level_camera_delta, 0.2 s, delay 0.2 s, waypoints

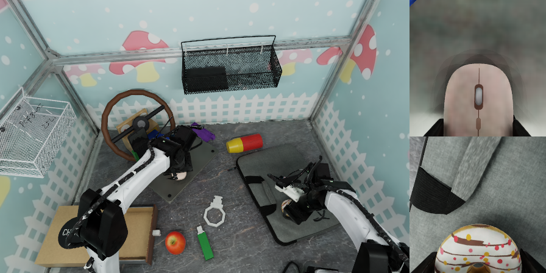R 293 791 308, -21 96 19, 74 3 67, 71. L -127 722 451, -8 92 37, 98 2 17, 57. Camera 861, -3 77 64, 100 3 0

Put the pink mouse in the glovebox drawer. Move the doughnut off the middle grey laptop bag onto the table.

R419454456504500500493 L461453409502562498494
